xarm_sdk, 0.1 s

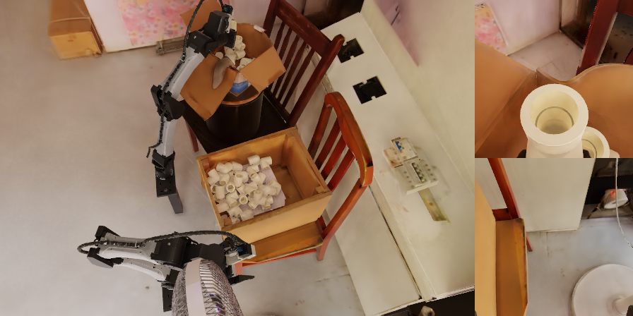R 269 -280 308, 85 -3 -53, -4 -100 0, 93. L 359 601 414, 47 75 -47, 85 -53 -1, 32. Camera 194 -527 1348, 9 50 -86, 99 -17 0
right.set_servo_cartesian([269.2, -279.8, 308.0, 179.7, -57.8, -1.9])
right.set_gripper_position(850)
left.set_servo_cartesian([359.4, 600.8, 413.8, -178.7, -62.0, 56.6])
left.set_gripper_position(296)

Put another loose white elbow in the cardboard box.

right.set_servo_cartesian([269.2, -279.8, 308.2, 179.6, -57.8, -1.8])
left.set_servo_cartesian([363.6, 602.2, 403.3, -179.5, -60.4, 57.4])
left.set_gripper_position(442)
